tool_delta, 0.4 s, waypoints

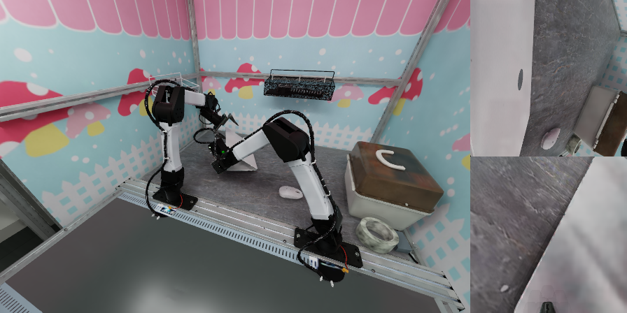R -73 510 723, -18 63 76, 80 -35 48, 0. L -22 379 865, 76 65 4, 64 -75 15, 100. Camera 554, 0 54 84, 100 0 0

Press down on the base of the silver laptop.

R484494514502500499500 L497529494490501510500
